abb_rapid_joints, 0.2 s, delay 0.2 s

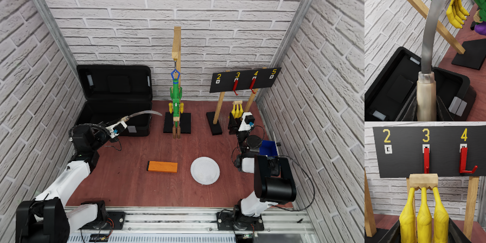R joints -6 90 27 79 -14 5, 418 -312 255, 96 13 24, 14 -99 -1, 57. L joints 4 64 33 22 34 54, 366 236 256, 86 -50 -12, -42 -53 -74, 22. Camera -140 -39 904, 62 -1 -79, 0 -100 1
T_ROB_R: MoveAbsJ [-6.0,90.3,26.6,78.5,-13.9,4.6], vmax, fine, tool0;
T_ROB_R: g_MoveTo 56.8;
T_ROB_L: MoveAbsJ [3.9,64.0,33.4,22.3,33.7,53.6], vmax, fine, tool0;
T_ROB_L: g_MoveTo 22.5;

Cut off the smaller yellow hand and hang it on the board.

T_ROB_R: MoveAbsJ [-5.9,85.8,30.9,72.8,-14.0,5.7], vmax, fine, tool0;
T_ROB_R: g_MoveTo 46.5;
T_ROB_L: g_MoveTo 0.0;
